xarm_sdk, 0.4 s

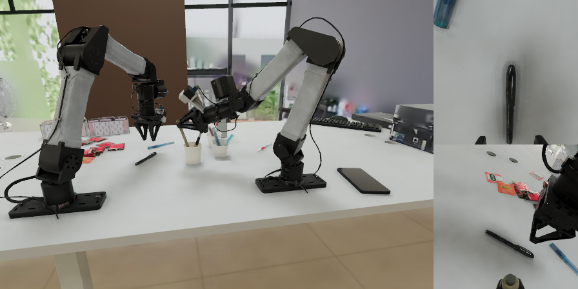R 210 -1 151, 27 91 -33, 93 -15 35, 8. L 319 117 80, -2 1 -100, -51 -86 0, 38. Camera -580 22 329, 94 -18 -31, -18 -98 0
right.set_servo_cartesian([210.4, -1.4, 150.8, 133.1, -61.5, 123.9])
right.set_gripper_position(67)
left.set_servo_cartesian([318.8, 117.1, 79.9, -179.8, 1.1, -30.4])
left.set_gripper_position(342)

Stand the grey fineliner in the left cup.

right.set_servo_cartesian([220.9, -3.9, 130.0, 122.3, -62.1, 132.2])
right.set_gripper_position(0)
left.set_servo_cartesian([324.0, 112.6, 20.0, -179.6, 0.4, -30.8])
left.set_gripper_position(344)
